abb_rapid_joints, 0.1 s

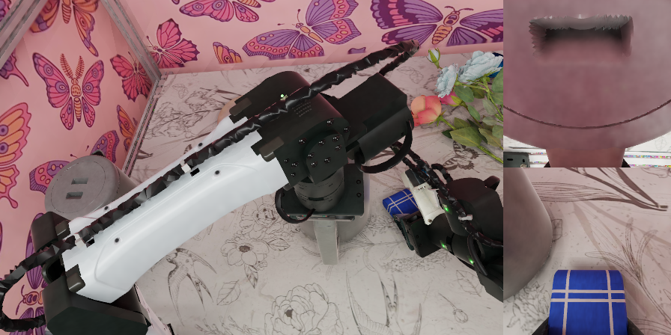R joints 34 92 30 22 -2 4, 312 -88 27, 61 45 -66, 54 -84 -8, 51. L joints -53 103 108 -90 -9 -54, 228 49 216, 18 1 -98, 3 -100 -1, 34. Camera -2 4 700, 50 27 -82, 14 -96 -23
T_ROB_R: MoveAbsJ [33.7,92.3,29.5,22.1,-2.2,3.7], vmax, fine, tool0;
T_ROB_R: g_MoveTo 51.1;
T_ROB_L: MoveAbsJ [-52.8,102.9,107.9,-89.6,-9.1,-53.7], vmax, fine, tool0;
T_ROB_L: g_MoveTo 34.1;

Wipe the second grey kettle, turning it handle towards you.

T_ROB_R: MoveAbsJ [33.9,90.5,28.2,23.3,-0.9,4.1], vmax, fine, tool0;
T_ROB_R: g_MoveTo 10.4;
T_ROB_L: MoveAbsJ [-52.8,103.2,107.6,-90.0,-8.1,-52.3], vmax, fine, tool0;
T_ROB_L: g_MoveTo 0.0;
